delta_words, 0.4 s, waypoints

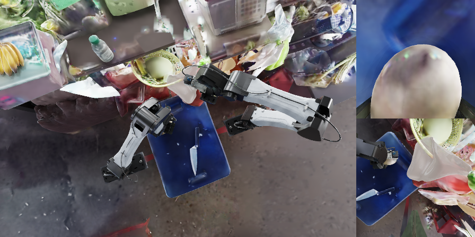R 70 819 218, -35 92 18, 33 -6 94, 0. L -130 1194 118, 6 98 21, 94 1 -33, 92. Camera 867, -4 99 12, 100 4 0

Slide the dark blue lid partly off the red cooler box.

R tipaway 0 L left 2 down 1 near 1 tipnear 1 cw 1
